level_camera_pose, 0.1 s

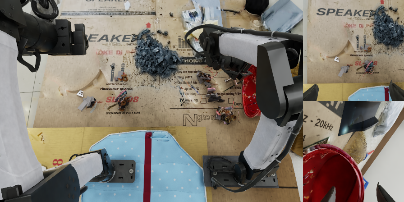R 322 609 352, 86 49 13, 37 -78 50, 51. L -223 382 291, 2 88 47, 100 -1 -2, 92. Camera 716, -5 94 35, 100 5 0
R580652338586549513537422550051 L444596323502588547600499498092

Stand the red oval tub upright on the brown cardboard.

R586652337586549514535423553050
